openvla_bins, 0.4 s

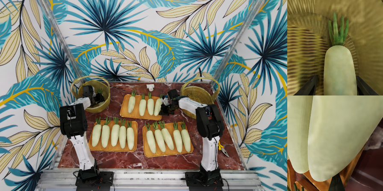R 123 135 997, -53 44 72, 84 20 50, 0. L -345 31 1060, 8 -2 100, 90 -43 -8, 62. Camera 889, 1 -62 -79

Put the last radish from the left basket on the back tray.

128 128 128 128 128 128 0 128 127 128 128 128 128 169
